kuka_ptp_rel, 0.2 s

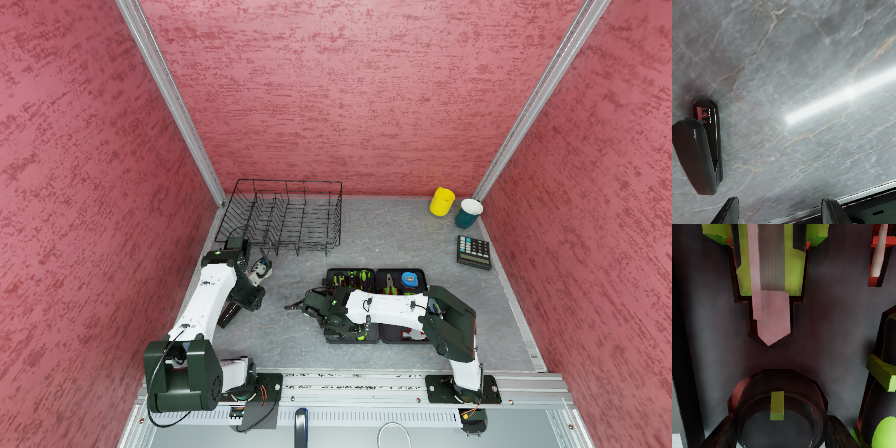R joints 69 115 82 -56 8 68, 157 38 31, 12 -3 -99, 1 -100 3, 50. L joints 3 74 57 -71 2 29, 205 310 115, 2 -2 -100, -45 -90 1, 46. Camera -113 58 898, 62 0 -78, 1 -100 1

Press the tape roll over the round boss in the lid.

R: GRIP(69.3)
L: PTP_REL {A1 -0.59, A2 -2.36, A3 -2.47, A4 1.54, A5 4.96, A6 4.90}
L: GRIP(45.4)
